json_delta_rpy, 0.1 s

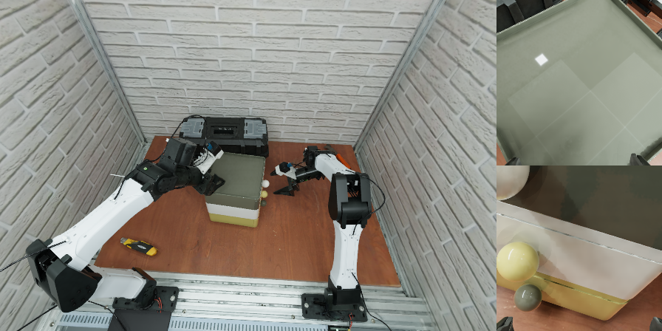R 415 -121 111, -7 89 -46, 98 15 14, 80. L 314 99 272, 54 -49 -69, -66 -75 2, 67. Camera -123 -25 859, 64 2 -77, 4 -100 1

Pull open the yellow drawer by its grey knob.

{"right": {"position": {"x": -8.2, "y": 0.2, "z": -10.3}, "rotation": {"roll": 1.3, "pitch": 0.9, "yaw": -1.9}, "grip": 0.80}, "left": {"position": {"x": 3.3, "y": -3.6, "z": -10.9}, "rotation": {"roll": 0.8, "pitch": 0.5, "yaw": 0.4}, "grip": 0.33}}
